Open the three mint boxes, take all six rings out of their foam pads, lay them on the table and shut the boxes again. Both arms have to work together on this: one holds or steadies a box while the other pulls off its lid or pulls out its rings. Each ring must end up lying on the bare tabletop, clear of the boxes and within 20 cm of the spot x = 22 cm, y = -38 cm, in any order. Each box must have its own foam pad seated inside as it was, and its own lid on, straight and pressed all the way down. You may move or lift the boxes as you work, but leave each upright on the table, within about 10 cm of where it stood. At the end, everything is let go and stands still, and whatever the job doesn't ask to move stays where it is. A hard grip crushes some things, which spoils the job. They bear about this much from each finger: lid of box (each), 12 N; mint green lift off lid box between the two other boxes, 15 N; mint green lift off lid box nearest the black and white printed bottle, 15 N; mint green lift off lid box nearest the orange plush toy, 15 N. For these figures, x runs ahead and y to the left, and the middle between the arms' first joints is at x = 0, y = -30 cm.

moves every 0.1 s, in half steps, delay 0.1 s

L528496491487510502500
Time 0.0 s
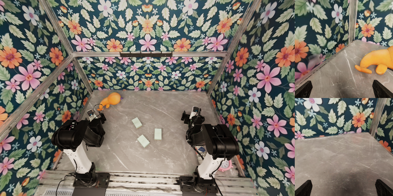C548 R577689380523525594597501476093 L393687378446513583584503554093

L554492482475520503500
L577488472467528504500
L584496467458530506500
L582520462448530509500
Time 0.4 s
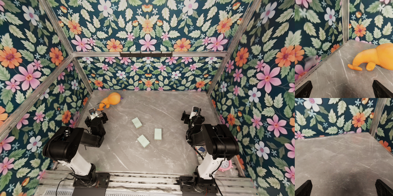C548 R577689380523525594597501476093 L401681376453516587588505546093

L579536458441530511500
L579530460441530511500
L579522460443530510500
L579522460443530510500
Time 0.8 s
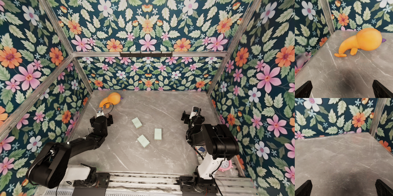C548 R577689380523525594597501476093 L415680372468534589595517528093

L577524455445530510500
L574526451445530510500
L573524448448530509500
L572520450450528507500
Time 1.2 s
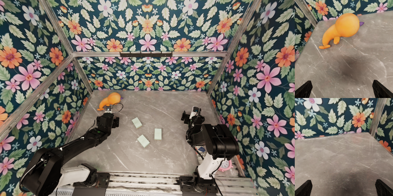C548 R577689380523525594597501476093 L429681368481553583597525506093

L572518450450528507500
L574524451450528507500
L575530449450528509500
L573532447450528509500
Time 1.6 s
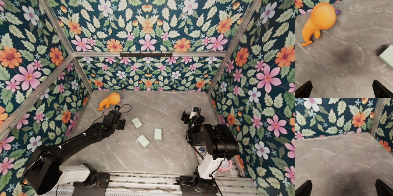C548 R577689380523525594597501476093 L442681363492569572595527484093

L573530447451528509500
L573530448452528507500
L573532448452528507500
L573534448452528507500
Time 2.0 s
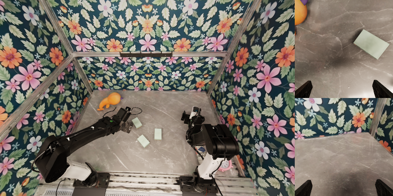C548 R577689380523525594597501476093 L457686357501584554589524461093

L573536447454530508500
L573534447454532508500
L573534447454532508500
L566530449456532508500
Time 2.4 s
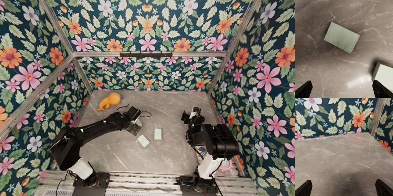C548 R577689380523525594597501476093 L469690352505593537582517446093

L558526452460528509500
L543522455464524508500
L523514464474518507500
L514510466477516506500
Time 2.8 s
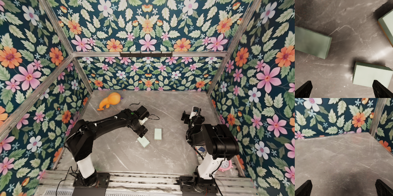C548 R577689380523525594597501476093 L480694348507598521574509434093

L514508470479514506500
L517508473480514507500
L517510475482512507500
L511508474482510507500
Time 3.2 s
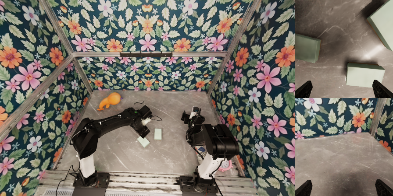C548 R577689380523525594597501476093 L483696347508599514570504429093

L509506475484510507500
L508506477485510505500
L508506477485510505500
L504506478487508506500
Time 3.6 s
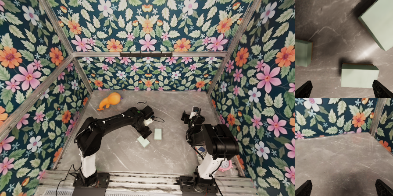C548 R577689380523525594597501476093 L486697345507599509568502426093

L499504482489506506500
L495500483491504504500
L495500485493504505500
L494500487493504505500
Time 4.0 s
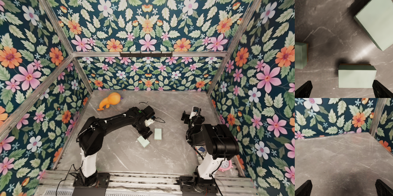C548 R577689380523525594597501476093 L487697344507600506567500425093

L494500487495504505500
L494500487495502505500
L494500487495502505500
L494500487495502505500
L494500489495502505500
L494500489495502505500
L494500491495502505500
L496500491495502503500
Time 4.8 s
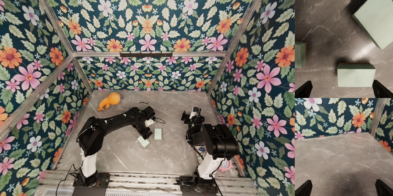C548 R577689380523525594597501476093 L487697344506600505566500425093

L495500493
L495500493
L495500493
L495500493
L495500493
L497500493
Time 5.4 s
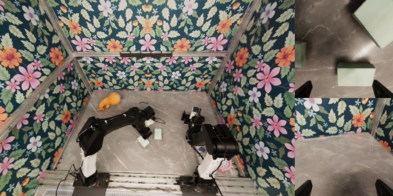C548 R577689380523525594597501476093 L487697343506600505566500425093

L499500496
hold
hold
hold
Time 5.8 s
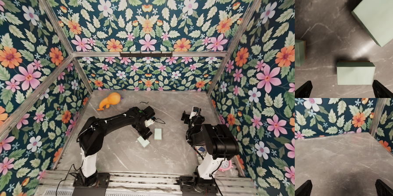C548 R577689380523525594597501476093 L486697343505600504565500424093

L501510484
L499518471
L498522465
L497516473
L501504484503494494500
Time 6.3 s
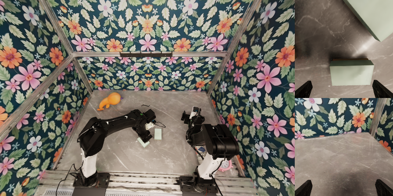C548 R577689380523525594597501476093 L486701338502600501563499422093

L504498489505494493500
L503498486505494495500
L505496485505494495500
L503496486505494493500
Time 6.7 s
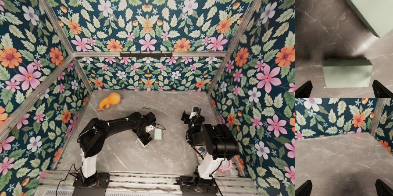C548 R577689380523525594597501476093 L486703336502600501564499423093

L501496486505494493500
L500494488505494493500
L503490494505494493500
L502488498505496495500
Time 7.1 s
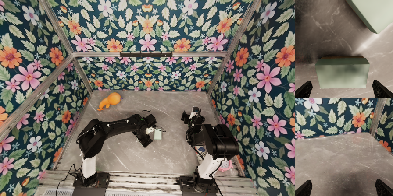C548 R577689380523525594597501476093 L486704333503600501564499423093

L502488502505496495500
L500488500505496495500
L500488500505496495500
L500488500505496495500
L500488500505496495500
L498488500505496495500
L500488502505496497500
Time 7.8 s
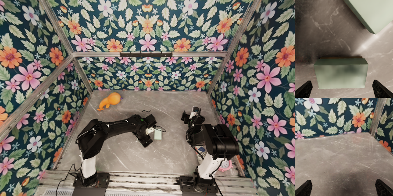C548 R577689380523525594597501476093 L486704333504600502564499423093

L500492502
L500494502
L500494502
L500494502
L500494502
L500494502
L500494502
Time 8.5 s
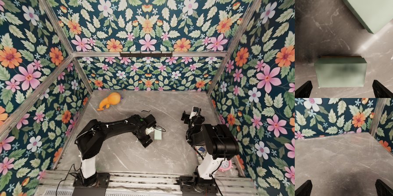C548 R577689380523525594597501476093 L486704333504600502565499424093

L498494502
hold
hold
hold
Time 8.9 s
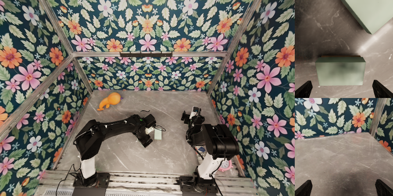C548 R577689380523525594597501476093 L487703333505600503565499424093

hold
L497508506
L498512510
L498518510
L499524508
L497522506
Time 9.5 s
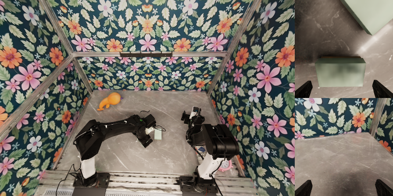C548 R577689380523525594597501476093 L487703333506600504565499424093

L497524506
L497528504
L495528503
L496532501
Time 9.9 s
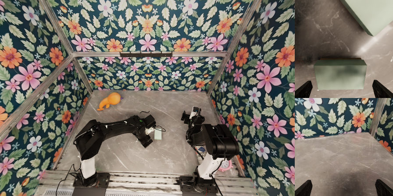C548 R577689380523525594597501476093 L487705333507600504565499424093

L498534502
L496532499
L496530501497500506500
L496524501497500506500
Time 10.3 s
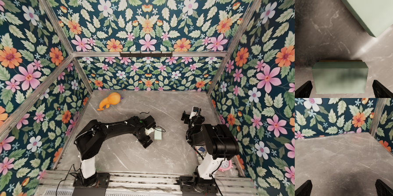C548 R577689380523525594597501476093 L487706333507600504565499424093

L496522501497500506500
L494522501497500506500
L494522501497500506500
L494522501497500506500
L494522499497500506500
L494522499497500506500
L494520499497500506500
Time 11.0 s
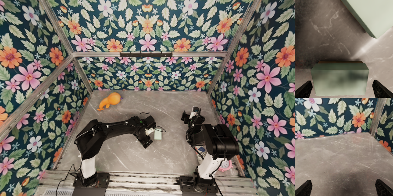C548 R577689380523525594597501476093 L487707333507600504565499424093

L496516501
L496514501
L496514501
L496512501
L498512500
L498512500
L498512502
L496512501
L498512502
L498512502
L498512502
L498512502
L498512502
L498510502
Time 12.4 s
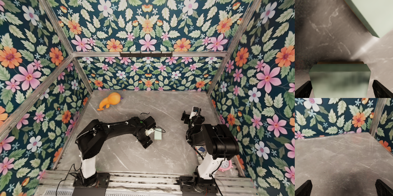C548 R577689380523525594597501476093 L487708333506600503565499424093

L500504502
hold
hold
hold
L502498502500500500486
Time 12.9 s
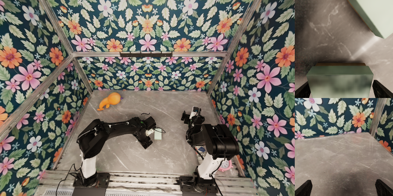C548 R577689380523525594597501476093 L487709333505600503565499424093

L502500502500500500486
L502500502500500500492
hold
hold
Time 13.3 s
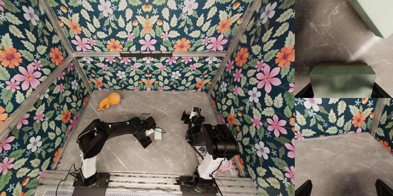C548 R577689380523525594597501476093 L486709333505600503565499424081

hold
L502476502
L502452502
R476496489502484500500 L500430502
R449492476504470503500 L494418499
R429484468506458503500 L488422500502506490500
